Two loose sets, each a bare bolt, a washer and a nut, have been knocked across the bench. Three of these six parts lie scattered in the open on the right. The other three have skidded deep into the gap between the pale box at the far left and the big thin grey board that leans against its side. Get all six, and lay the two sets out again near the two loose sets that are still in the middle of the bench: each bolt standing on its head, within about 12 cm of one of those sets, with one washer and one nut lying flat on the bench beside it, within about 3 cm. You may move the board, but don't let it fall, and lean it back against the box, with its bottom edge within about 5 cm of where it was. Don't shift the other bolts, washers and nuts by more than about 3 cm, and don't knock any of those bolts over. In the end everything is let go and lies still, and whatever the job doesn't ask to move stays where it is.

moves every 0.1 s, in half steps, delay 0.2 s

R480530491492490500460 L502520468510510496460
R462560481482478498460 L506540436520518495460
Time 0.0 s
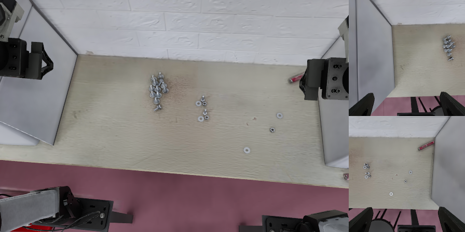C565 R567605312503589545600500493092 L417604328504588547599501489092

R438596470470464498464 L503554402534524495460
R423612466469454499482 L505554390545530495471
R417628463466450499491 L492562402549520505483
R419634464465450501500 L482566426552510514500
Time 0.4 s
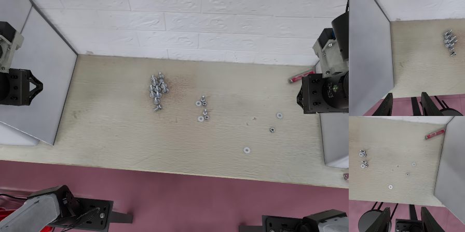C565 R562617309501594533600498503040 L415613317507583555599501486034

R426640466463452499500 L478556451549502517500
R429644466463454499500 L477548470545502515500
R440632469469460499500 L475538485542502512500
R450618474475464499500 L470532492544502511500
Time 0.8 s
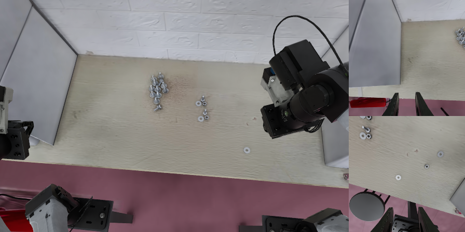C565 R549641303497599513596500527036 L408626302497569573599509496024

R471596484484474498500 L469524505544510502500
R487582490490482498500 L467520515544516494500
R500570497496488498500 L466518525543520481500
R506564500497490497500 L458518526543520473500
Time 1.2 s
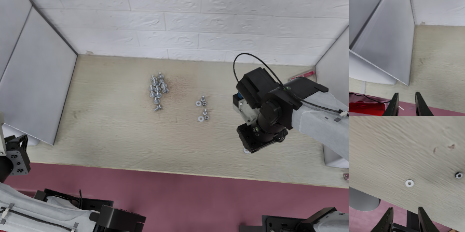C565 R543661300498600500591502541036 L399635298490557582599507507024

R506542500497492497500 L458512526540516473500
R503520500499494499500 L459508523536512477500
R500506503 L476496515529506489500
R498504504 L487484510521502502500
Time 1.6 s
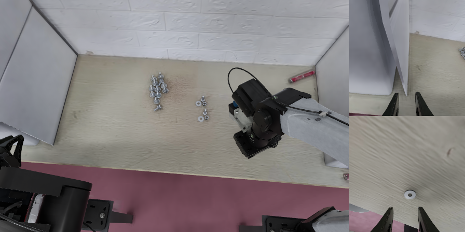C565 R543670299499600498590502544036 L392642301508544589599484499024

R500502503 L490478507517500509500
R498502504 L491482505513500507500
R498502504 L493484504511500506500
R498502504 L493484504508498506500
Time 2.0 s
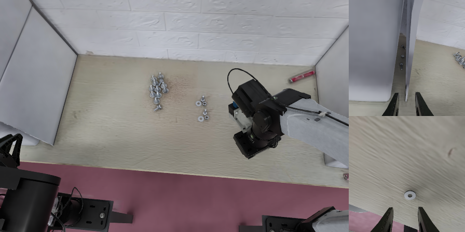C565 R543670299499600498589502545036 L391643302512538592598480496024

R498502504 L491484503508498506500
R498502504 L494484503510498504500
L494484503510498504500
L494484503510498504500
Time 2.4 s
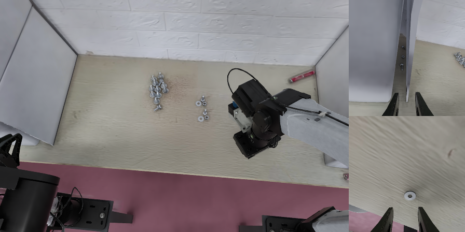C565 R543670299498600498589502545036 L390643302512538592598481495024

L494484503508498503500
L494486503508498503500
L494486503508498503500
L494486503508498503500
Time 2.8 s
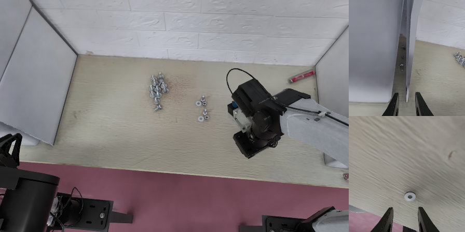C565 R543670300498600498589502546036 L390643302512537592598481495024

L494486503508498503500
L504484504508498503500
L514484506507498504500
L515488510506498503500
L515494516
